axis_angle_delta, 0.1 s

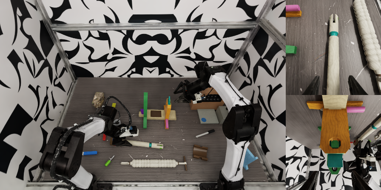R 413 -118 204, 3 71 -70, -100 4 0, 55. L 233 128 60, -5 -67 -74, -100 9 -1, 47. Camera -126 59 882, 63 0 -78, 0 -100 0

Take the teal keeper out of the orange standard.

right position: -0.3 1.5 -1.5; rotation: -0.44 0.76 0.47 0.4; gripper: 5.5
left gripper: 4.8
